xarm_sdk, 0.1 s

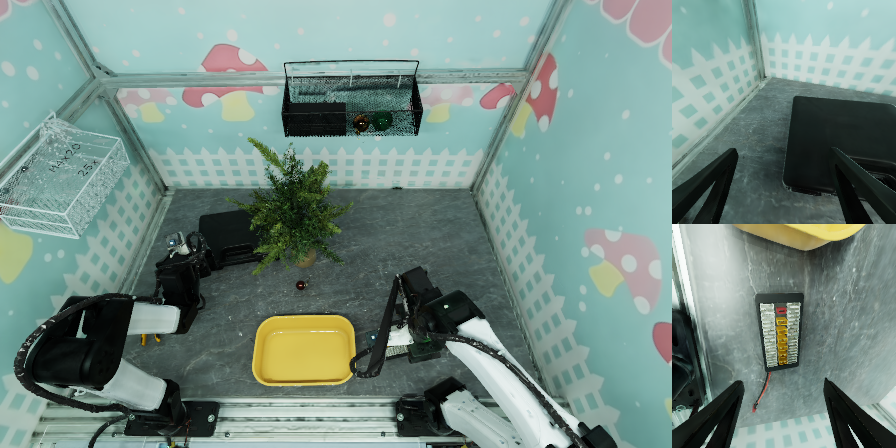R 154 -241 117, 22 4 -97, 96 19 22, 77. L 389 343 111, 91 33 -27, 34 -94 0, 91. Camera -124 -66 873, 63 0 -78, 0 -100 0
right.set_servo_cartesian([154.2, -241.5, 116.9, 167.1, 0.2, 101.2])
right.set_gripper_position(718)
left.set_servo_cartesian([388.8, 343.4, 111.1, 179.5, -74.4, 20.4])
left.set_gripper_position(850)

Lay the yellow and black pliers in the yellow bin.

right.set_servo_cartesian([154.0, -241.4, 116.9, 167.1, 0.2, 101.3])
right.set_gripper_position(736)
left.set_servo_cartesian([376.8, 348.6, 107.5, 180.0, -71.0, 19.8])
left.set_gripper_position(799)
